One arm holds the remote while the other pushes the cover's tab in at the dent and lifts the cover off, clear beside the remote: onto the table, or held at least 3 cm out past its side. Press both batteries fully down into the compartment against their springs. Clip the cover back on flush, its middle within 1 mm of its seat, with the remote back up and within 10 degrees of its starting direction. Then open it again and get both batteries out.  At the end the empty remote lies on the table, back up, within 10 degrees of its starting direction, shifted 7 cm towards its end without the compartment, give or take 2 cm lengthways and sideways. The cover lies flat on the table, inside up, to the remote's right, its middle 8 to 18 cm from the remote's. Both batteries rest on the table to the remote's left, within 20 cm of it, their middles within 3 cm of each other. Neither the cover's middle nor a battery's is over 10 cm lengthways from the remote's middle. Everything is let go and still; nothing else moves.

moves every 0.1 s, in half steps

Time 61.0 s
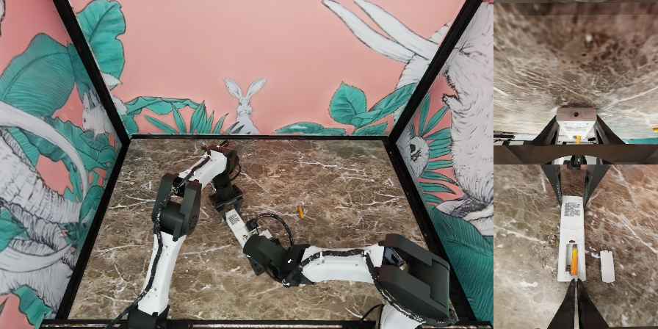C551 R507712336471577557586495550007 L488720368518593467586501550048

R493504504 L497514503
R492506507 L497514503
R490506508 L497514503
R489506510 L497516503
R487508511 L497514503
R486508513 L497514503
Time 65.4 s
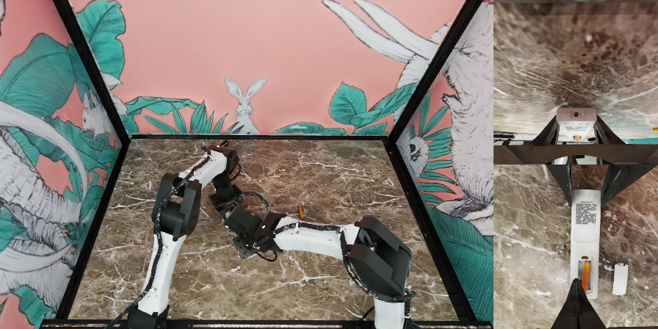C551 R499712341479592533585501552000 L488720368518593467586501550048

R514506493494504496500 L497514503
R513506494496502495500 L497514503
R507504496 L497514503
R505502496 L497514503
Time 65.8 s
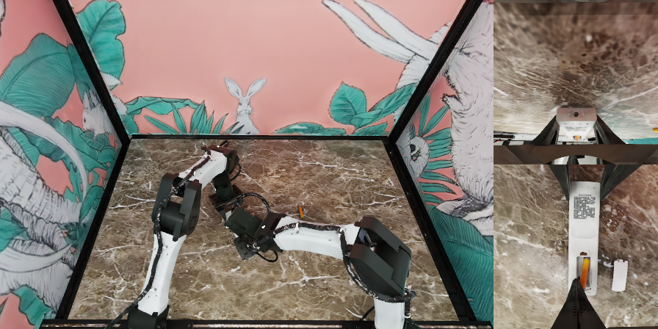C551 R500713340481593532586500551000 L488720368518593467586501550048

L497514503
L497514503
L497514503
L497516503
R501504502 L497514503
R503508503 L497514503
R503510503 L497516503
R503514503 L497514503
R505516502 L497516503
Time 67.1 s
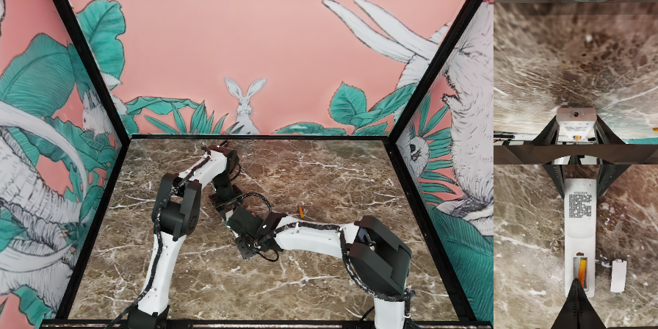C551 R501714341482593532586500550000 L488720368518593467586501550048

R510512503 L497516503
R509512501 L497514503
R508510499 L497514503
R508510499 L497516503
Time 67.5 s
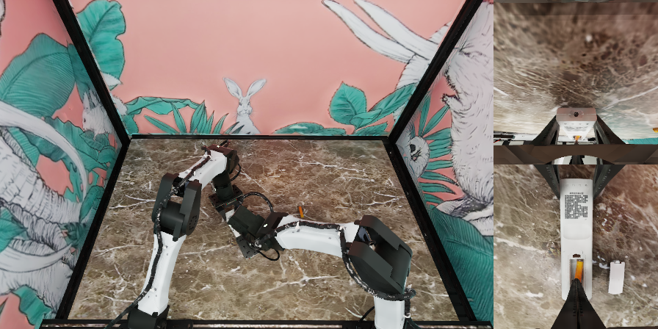C551 R502715342481593532587500550000 L488720368518593467586501550048

R510510499 L497514503
R511510496 L497514503
R511508494 L497514503
R510508492 L497514503
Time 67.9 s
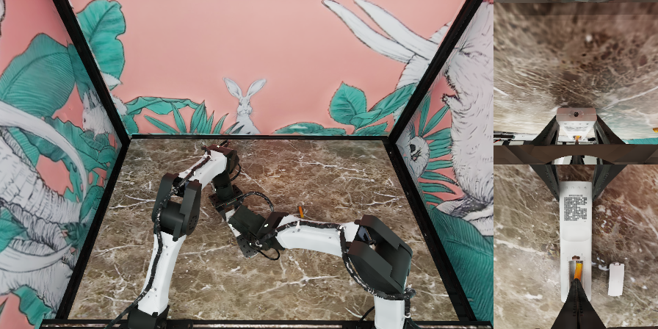C551 R502715342481592533587500550000 L488720368518593467586501550048

R510508492 L497514503
R510508492 L497516503
R512508492 L497516503
R512508492 L497514503
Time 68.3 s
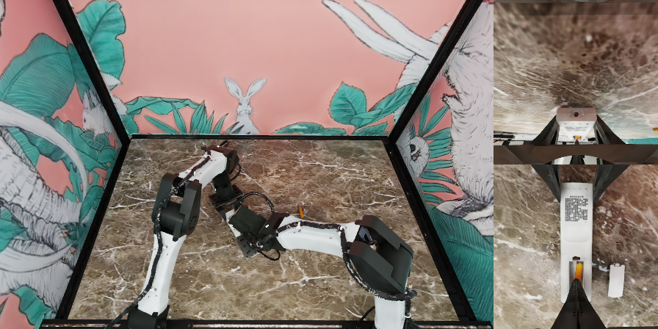C551 R502715342479592534586501551000 L488720368518593467586501550048

R512508492 L497514503
R512508492 L497514503
R510508492 L497514503
R510506492 L497514503
R510508492 L497516503
R510508492 L497514503
R510506492 L497514503
R508506493 L497514503
R508506493 L497514503
R508506493 L497516503
R508506493 L497514503
R507506496 L497514503
R507506496 L497514503
R507506496 L497514503
R507506496 L497516503
R507504496 L497514503
R507506496 L497514503
R507504496 L497516503
R505506496 L497514503
R505506496 L497514503
R505504496 L497514503
R505504496 L497514503
R505504496 L497514503
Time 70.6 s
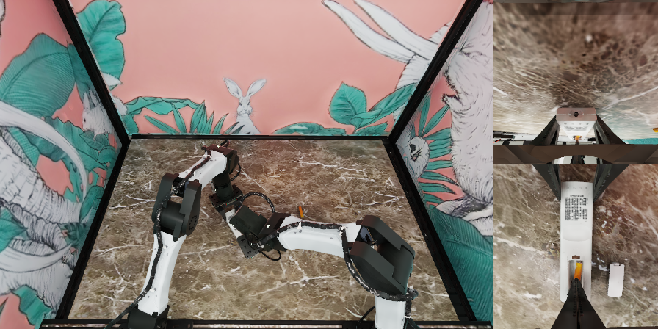C551 R502715342479592533586501551000 L488720368518593467586501550048

R505506496 L497514503
R505506496 L497514503
R505504496 L497514503
R505506496 L497514503
R506504498 L497514503
R504502499 L497516503
R504500499496502495500 L497516503
R504494499 L497514503
R502488499 L497514503
R497486503496502499514 L497514503
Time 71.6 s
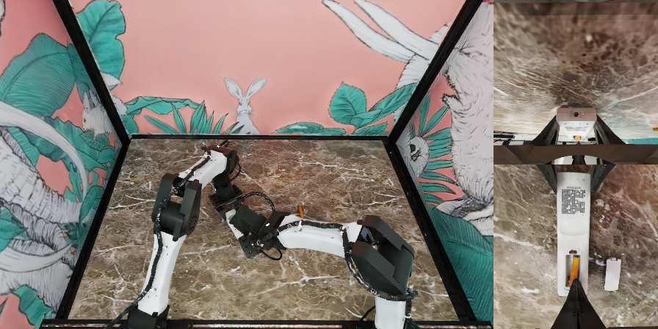C551 R505715340484594529586498552002 L488720368518593467586502551048

R493482509492502503514 L497514503
R479478524493502511516 L495516504
R477480531491502511507 L495516504
R467484539488500515513 L495514504
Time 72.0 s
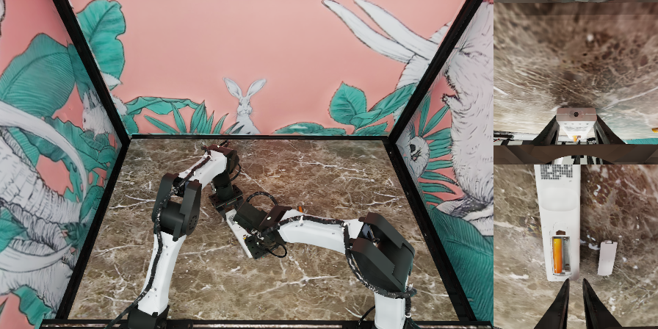C551 R511715337492598517587499550022 L488720368518593467586502551048

R456484545489498518510 L495514504
R452484544496498520505 L495514504
R447486542503498522500 L495516504
R447488542512498521500 L495516504
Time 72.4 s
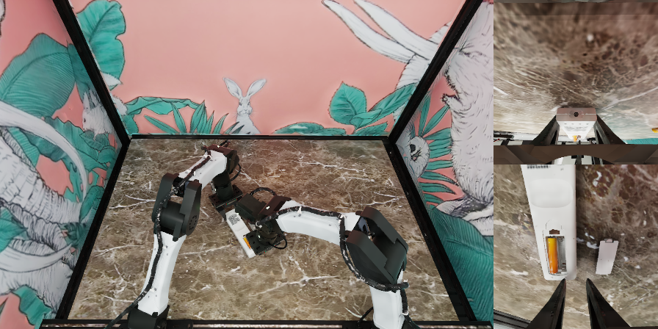C551 R512716338492599506587504549029 L488720368518593467586502551048

R445488542513498521500 L495514504
R444488545515498520500 L495514504
R445486544517498519500 L495514504
R446486546517498519500 L495514504
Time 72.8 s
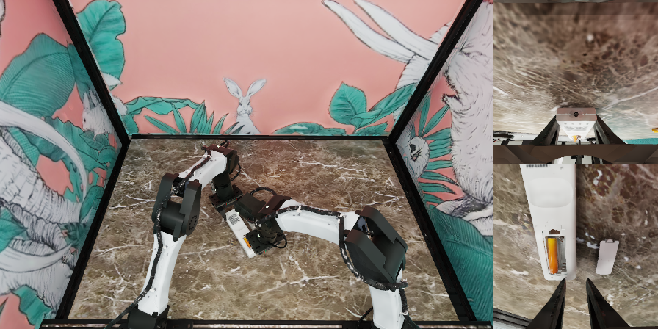C551 R512716338492600506587504549029 L488720368518593467586502551048

R446488546518498521500 L495516504
R446486546518498521500 L495514504
R447488544517498519500 L495516504
R449488543518500521500 L495514504
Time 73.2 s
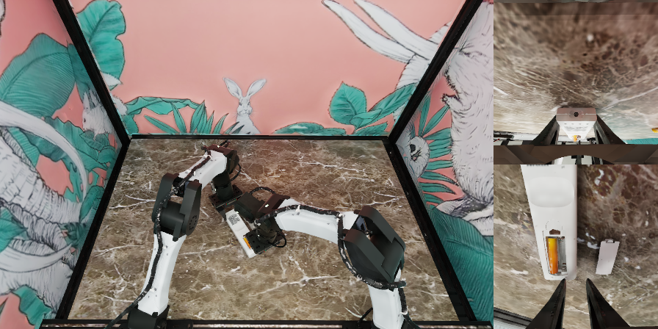C551 R511716338493600505586504550029 L488720368518593467586502551048

R449488543518500521500 L495516504
R455488537517500519500 L495516504
R459488533517500518500 L495514504
R464488531514502516500 L495514504
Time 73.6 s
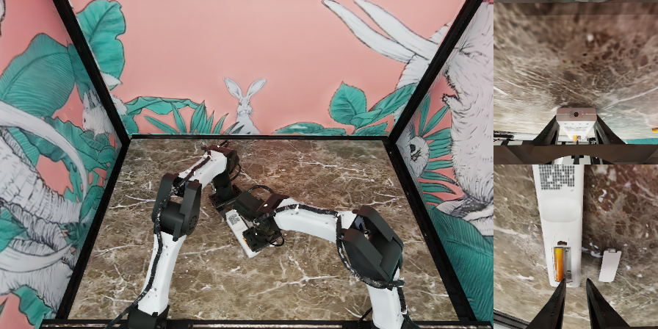C551 R509716340489599508586506550029 L488720368518593467586502551048

R473490526513502513500 L495514504
R477486520510502511500 L495516504
R481482513508500510500 L495514504
R486484507505500509500 L495514504
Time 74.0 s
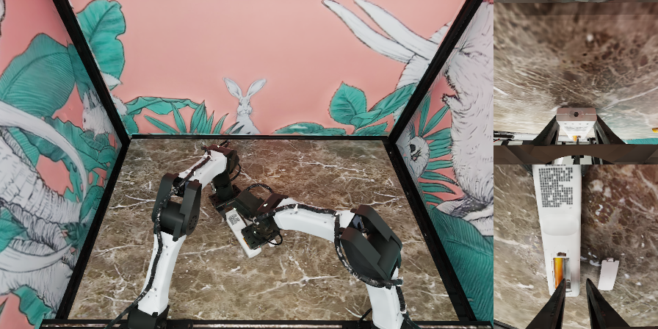C551 R507716343487598512586506550029 L488720368518593467586502551048

R489484504504500507500 L495514504
R492486501502500506500 L495516504
R493486498 L495516504
R493488498 L495514504
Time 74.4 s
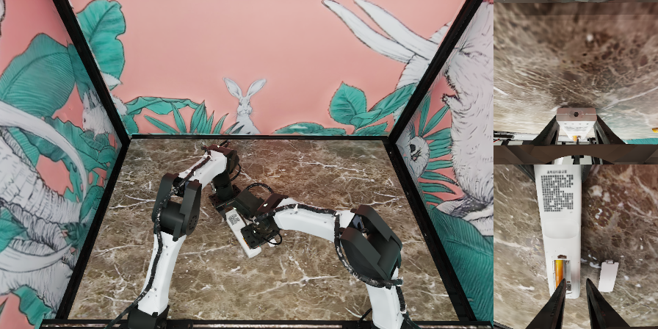C551 R507716344486598513586506550029 L488720368518593467586502551048

R495488498 L495514504
R495488498 L495516504
R495488498 L495516504
R499494496 L497514503
R507502496 L495514504
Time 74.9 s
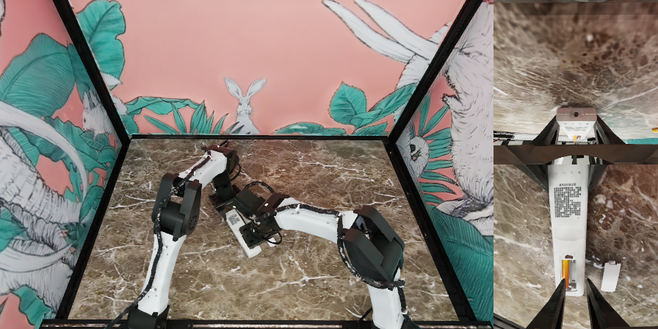C551 R505714344482597513586509551029 L488720368518593467586502551048

R510504499 L495514504
R510504499 L495516504
R510504499 L495514504
R508504499 L495514504
R506504500 L495514504
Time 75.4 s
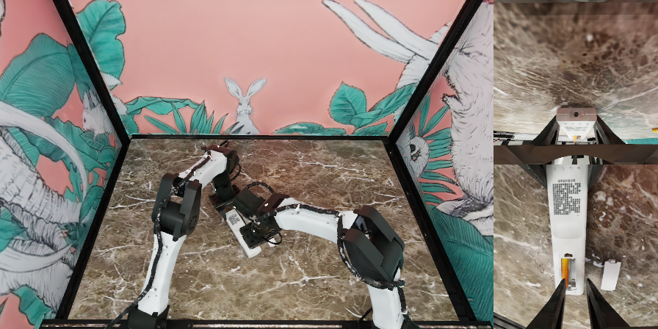C551 R505714343483598512586509550029 L488720368518593467586502551048

R504502501 L495514504
R503502501 L495516504
L495514504
L495514504
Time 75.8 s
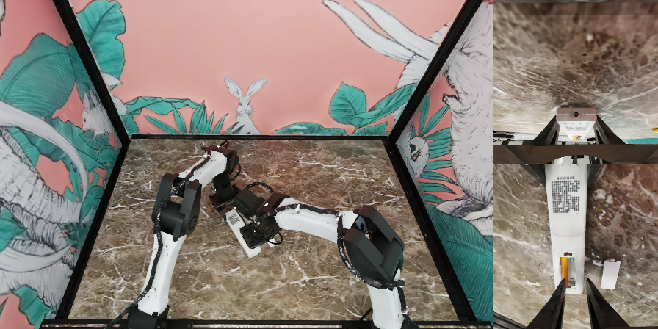C551 R505714343483598512586508550029 L488720368518593467586502551048

L495514504
L495514504
L497514503
L495514504
L495514504
R500498500 L495514504
R500494500 L495514504
R500492500 L495514504
R502490499 L495514504
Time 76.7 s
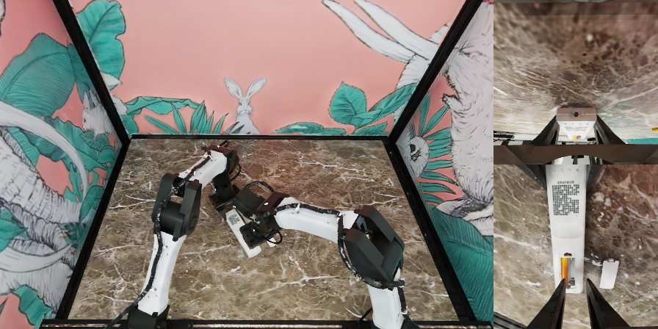C551 R505713343483598512586508550029 L488720368518593467586502551048

R501492497495500504500 L495514504
R502494495489502510500 L495514504
R500494494482502517495 L495514504
R497494491478502522495 L497514503
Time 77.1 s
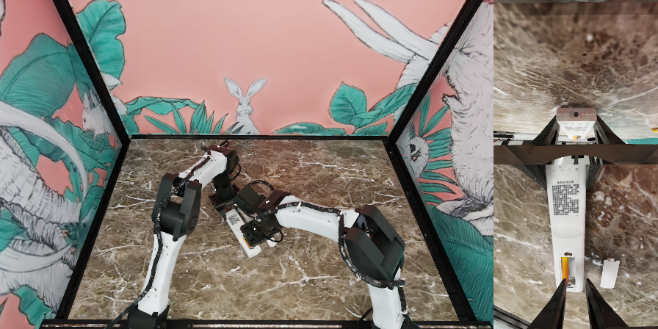C551 R505713344481598509586512549026 L488720368518593467586502551048

R495494487477502525495 L495514504
R492492482476500527500 L495514504
R492494477474498528493 L495514504
R492492477474498530493 L495514504
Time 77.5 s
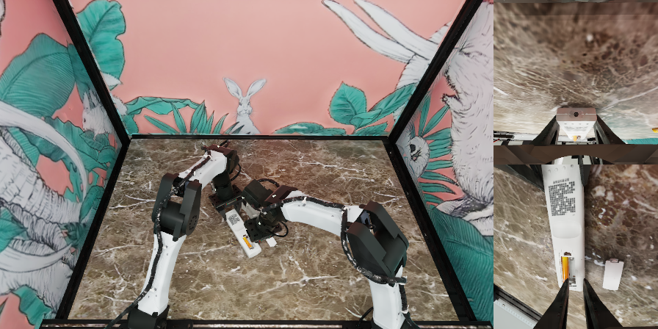C551 R506713343472596499586526544019 L488720368518593467586502551048

R490492478474498530500 L495514504
R490490478474498530500 L495514504
R487494479476498529500 L495514504
R486498477478498529500 L495514504
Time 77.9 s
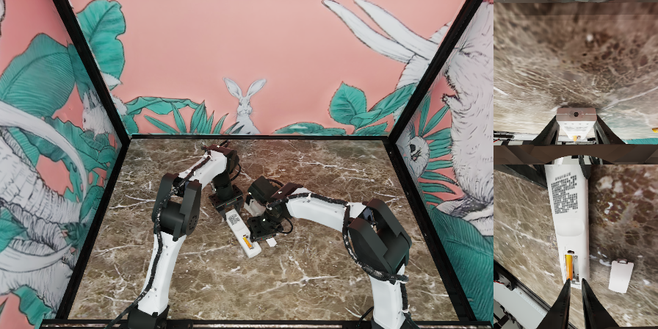C551 R505713343461592490583539538017 L488720368518593467586502551048

R486502477484496520500 L495514504
R488504479489496517500 L495514504
R490502484493496511500 L495516504
R492504484493496509500 L495514504
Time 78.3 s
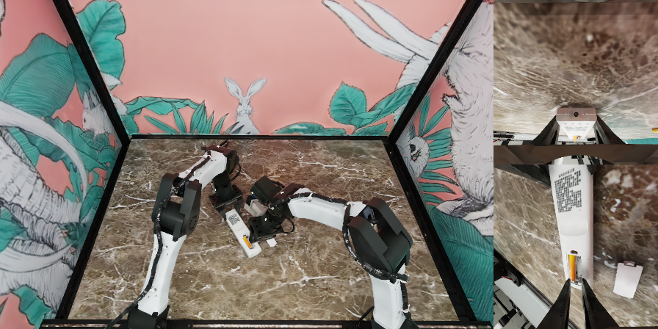C551 R504713342457589487581545537017 L488720368518593467586502551048

R495502485494496506500 L495514504
R495502485494496506500 L497514503
R495504487494496506500 L495516504
R495504487494496506500 L495514504
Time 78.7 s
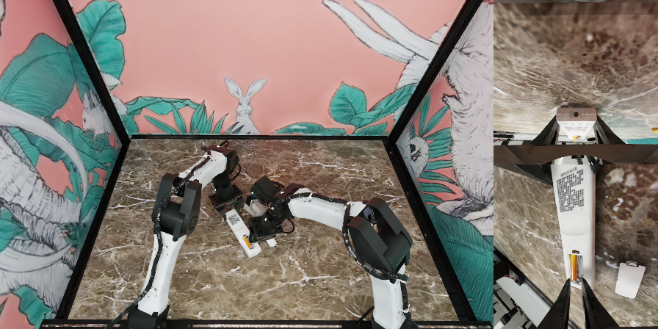C551 R504713341456589486581546537017 L488720368518593467586502551048

R498504488496498506500 L495514504
R501504491 L497514503
R501502496 L495514504
R498496501 L495514504
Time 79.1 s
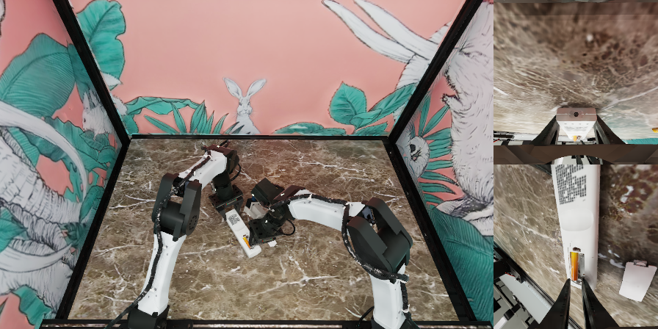C551 R504714340454588484580548536017 L488720368518593467586502551048

R499496503 L495514504
R501496502 L497514503
R501496502 L497516503
L495514504
L495514504
L495514504
L495514504
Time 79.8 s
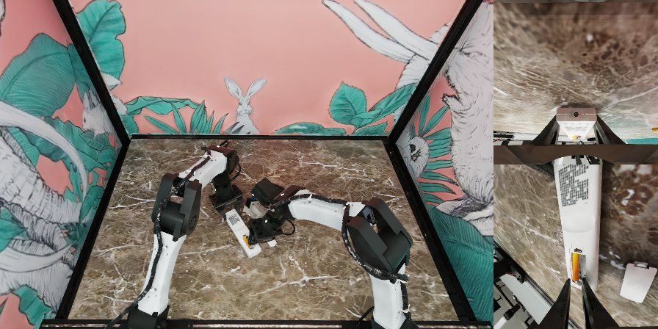C551 R503714340454587484579549536017 L488720368518593467586502551048

L495514504
L495516504
L497514503
L497516503
L495514504
R499506498 L495514504
R499510496500498500500 L495516504
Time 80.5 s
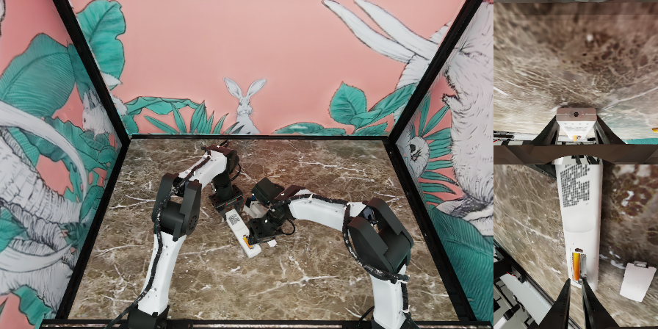C551 R503714340454587484579549537017 L488720368518593467586502551048

R497512497 L495514504
R495514498 L495514504
R491514499 L497514503
R490516497 L495514504
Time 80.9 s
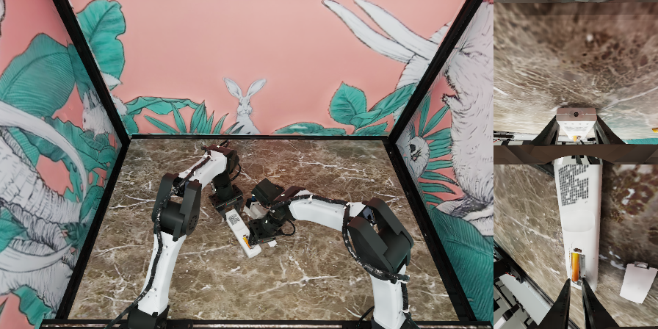C551 R504714340454587484579549537017 L488720368518593467586502551048

R492518496 L495516504
R492518494 L497514503
R494518494 L495514504
R492516494 L495514504
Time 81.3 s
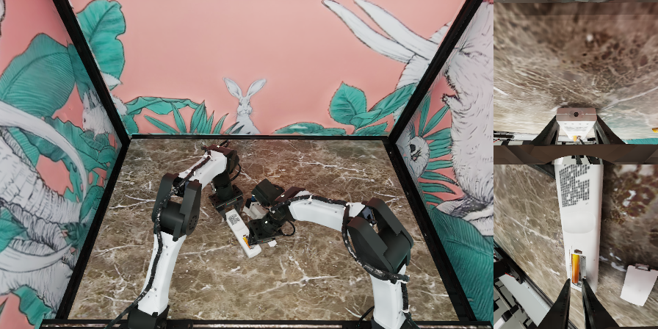C551 R503715340453587485579549537017 L488720368518593467586502551048

R494516496 L495514504
R494516496 L495516504
R494516496 L495514504
R496516495 L495514504
R499516496 L495516504
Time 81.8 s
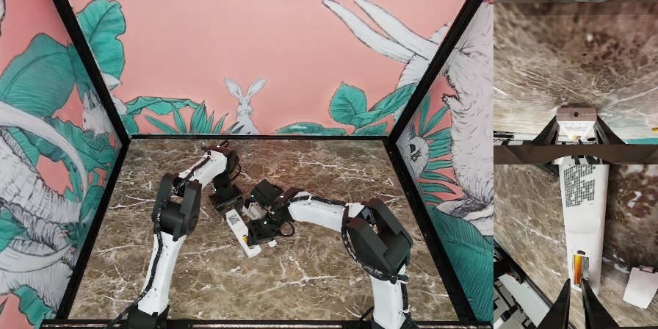C551 R502715340453587485578549538017 L488720368518593467586502551048

R501516497 L495514504
R501512497 L495514504
R501506497 L495514504
L495514504
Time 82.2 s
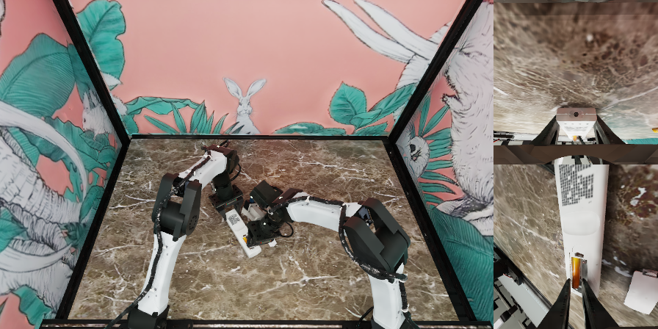C551 R502716340453587485578549538017 L488720368518593467586502551048

L495516504
L497514503
R503502497 L495514504
R502504495 L495514504
R504504494 L495514504
R504502494 L495514504
R504502494499500498495 L495514504
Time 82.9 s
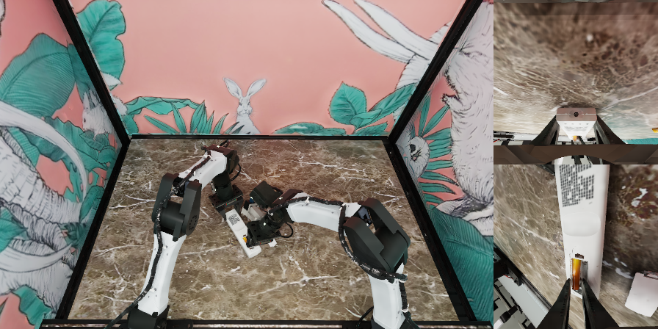C551 R502717340453587485578549538016 L488720368518593467586502551048

R506502494499500498495 L495514504
R506500494499500498493 L495514504
R507500496499500496494 L495514504
R507502496499500496495 L495514504
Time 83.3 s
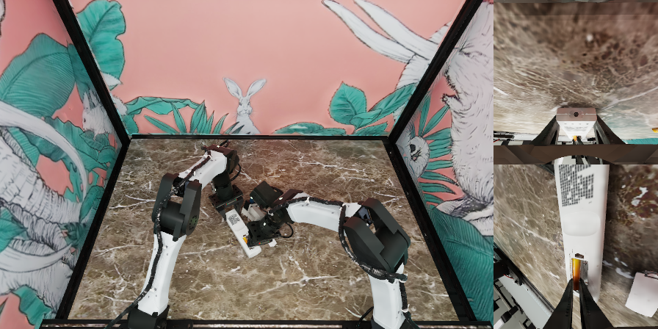C551 R502717340452587485578550537009 L488720368518593467586502551048

R505502496499500496495 L495514504
R505502496499500496495 L495514504
R505500496499500498505 L495514504
R505500496 L495516504
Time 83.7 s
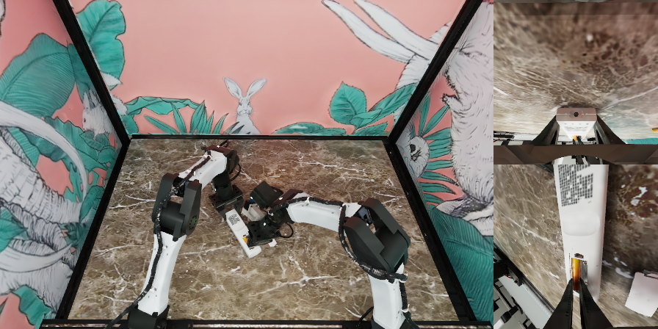C551 R502717340453587485578549537009 L488720368518593467586502551048

R505500496 L497514503
R505500496 L495514504
R505500496 L495514504
R503500497 L495514504
L495514504
L495514504
L495514504
L495514504
L495514504
L495514504
L495514504
L495514504
R502498499 L495514504
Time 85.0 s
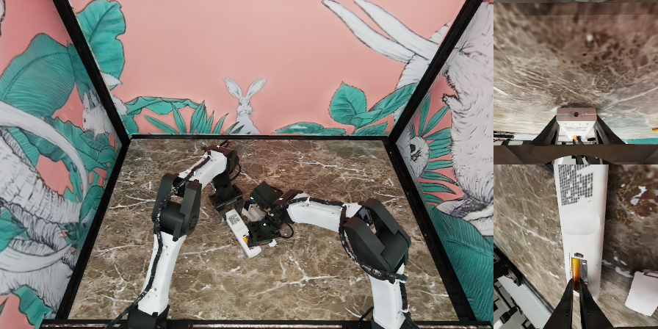C551 R502717340453587485579549538009 L488720368518593467586502551048

R502494499 L495514504
R504490499 L497514503
R504484499 L495516504
R504478499 L495514504
R506474498 L495514504
R504472499 L495514504
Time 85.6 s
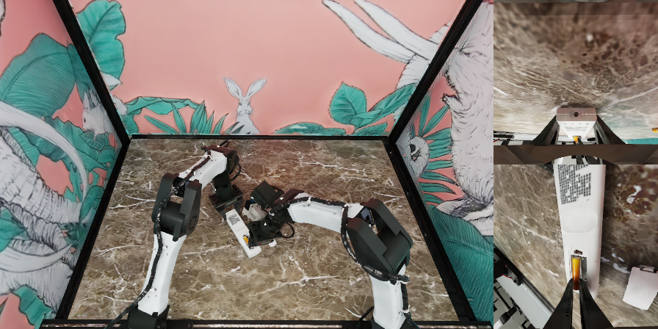C551 R503716339454588486579548538009 L488720368518593467586502551048

R503470501 L495514504
R502472499 L495514504
R498474501 L495514504
R493478509 L495514504
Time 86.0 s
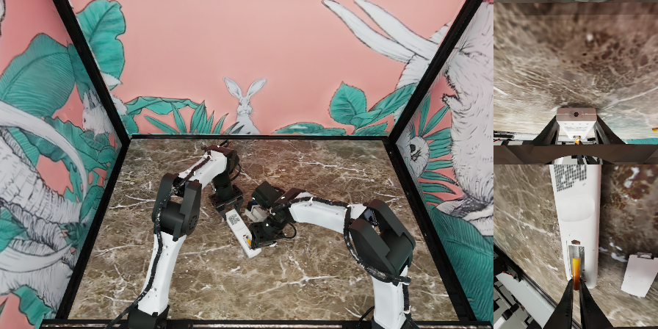C551 R505715337457588483581547536009 L488720368518593467586502551048

R487480513503498508500 L495514504
R483480519505498509500 L495514504
R484478520505498509500 L495514504
R482480521506498511500 L495514504
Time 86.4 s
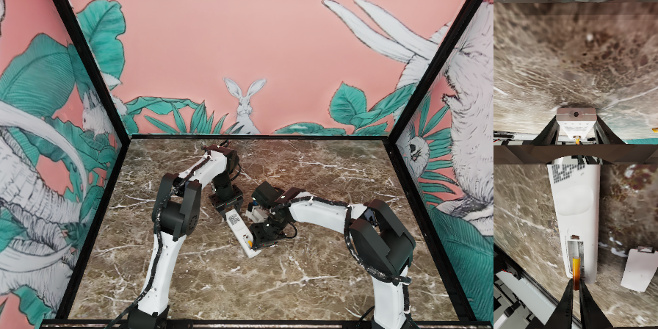C551 R506714336458589482581546536009 L488720368518593467586502551048

R480482522508500510500 L495514504
R481488519506500511500 L495514504
R486492513505500509500 L495514504
R489494510504500507500 L495514504
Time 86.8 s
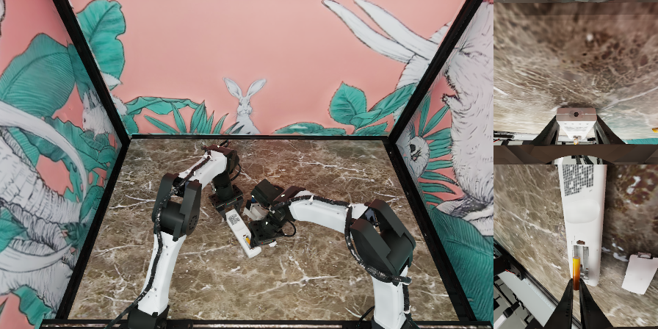C551 R504713338455588483580548537010 L488720368518593467586502551048

R492496507 L495516504
R495498504 L495514504
L495514504
L495514504
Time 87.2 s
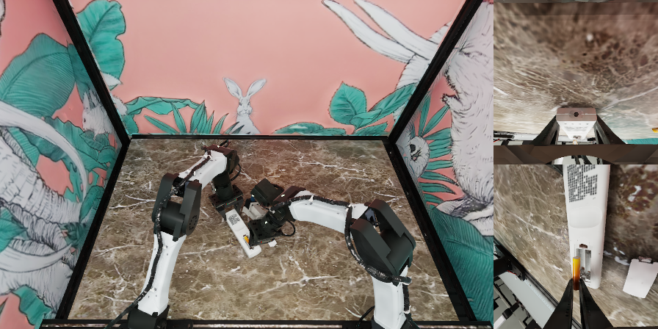C551 R503712339454587484579549538010 L488720368518593467586502551048

L495514504
L495514504
R501500497502498493500 L495514504
R501498497504498488500 L495514504
R504498499510494475500 L495514504
R506504494514492461500 L495514504
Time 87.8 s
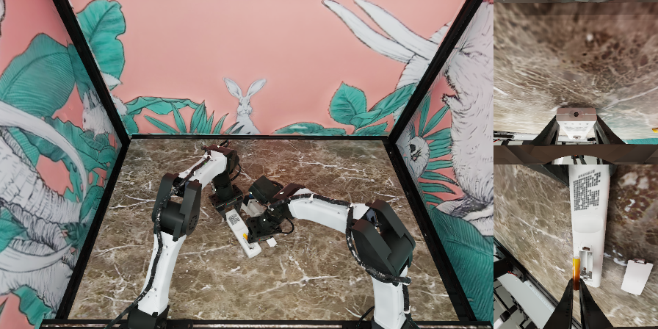C551 R501709340456589488579545541009 L488720368518593467586502551048

R510512486517488445500 L495514504
R519522483519486432500 L495514504
R531526481520488423500 L495514504
R543526483521488419500 L495514504
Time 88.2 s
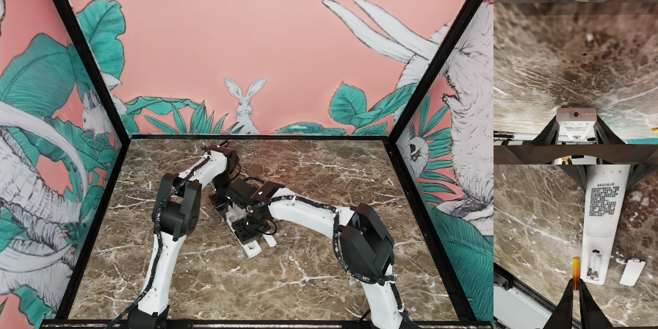C551 R497708339477597495583522552009 L488720368518593467586502551048

R550522485520488417500 L495514504
R553518488519490415500 L495514504
R558516491518492418500 L495514504
R563516491517492420500 L495514504
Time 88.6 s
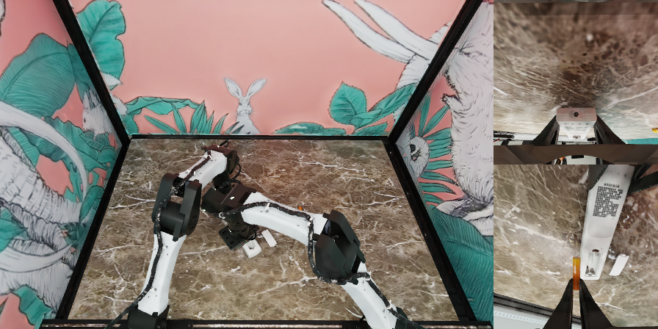C551 R495708338506600505580493559009 L488720368518593467586502551048

R568516494513494432500 L495514504
R570516499508498444500 L495514504
R566514501506500456500 L495514504
R554512504505500466500 L495514504
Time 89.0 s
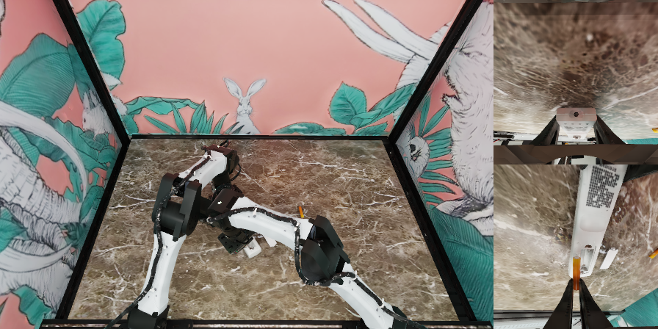C551 R499710338522597509576477560009 L488720368518593467586502551048

R544510504504500475500 L495514504
R537510502503502478500 L495514504
R534512501503502478500 L495514504
R534512501504502480500 L495514504
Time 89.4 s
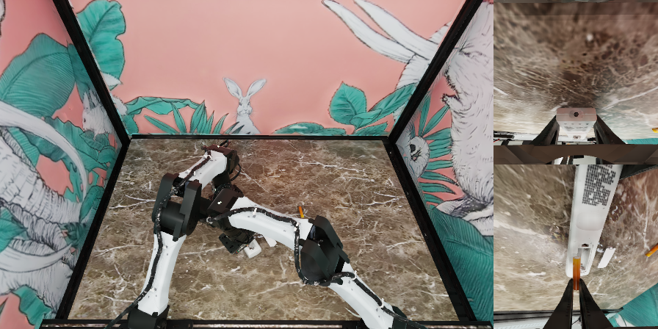C551 R500710338524596509576475560010 L488720368518593467586502551048

R534512501504502480500 L495514504
R530512500502502482500 L495514504
R525512498499500485500 L495514504
R518510496499500490500 L495514504
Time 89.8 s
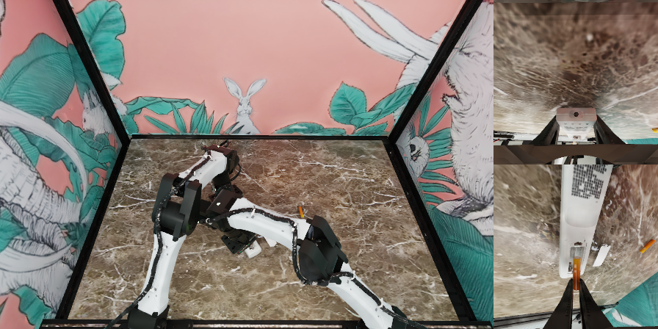C551 R503711339531594511574469560010 L488720368518593467586502551048

R509506497 L495514504
L495514504
L495514504
L495514504
L495514504
R502504499 L495514504
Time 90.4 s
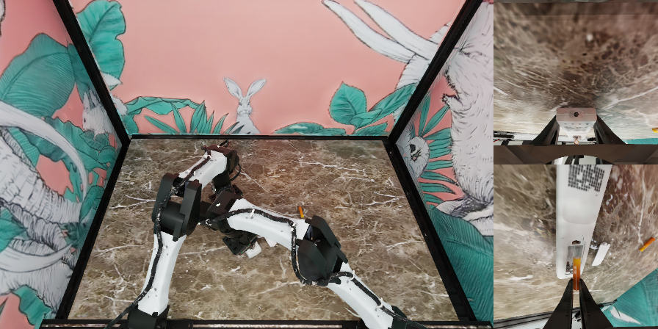C551 R504711338533594510573468560010 L488720368518593467586502551048

R504508499499500498500 L495514504
R506512498 L495514504
R499510503 L495514504
R497512503 L495514504
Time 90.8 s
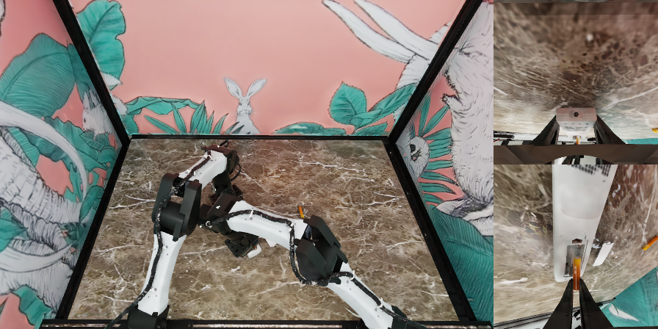C551 R506714337536593509572466560010 L488720368518593467586502551048

R491506505 L495516504
R490500508504502505500 L495514504
R492498507 L495514504
R493498504 L495514504
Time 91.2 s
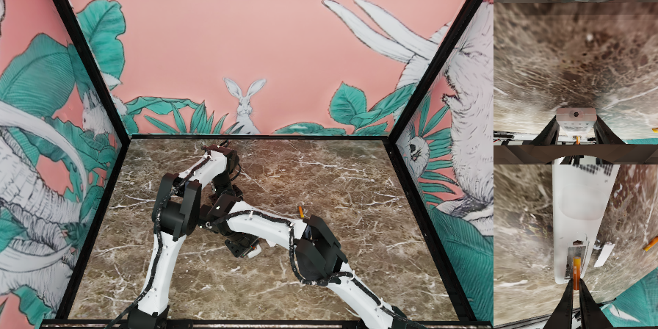C551 R506714337536593509573466560009 L488720368518593467586502551048

R493498504 L495514504
R493498504 L495514504
R493498504 L495514504
R493498504 L495514504
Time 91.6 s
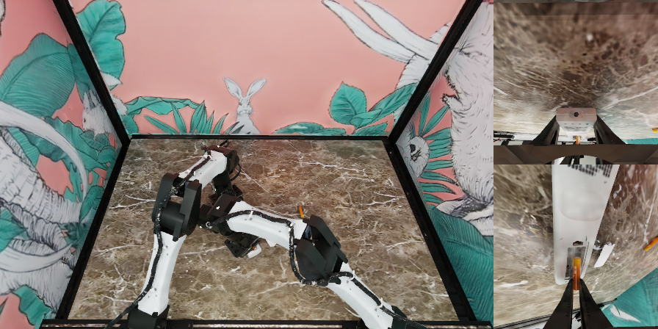C551 R506714338535593509573466559010 L488720368518593467586502551048

R495498504 L495514504
R495498504 L495514504
R497498503 L495514504
R497498503 L495514504
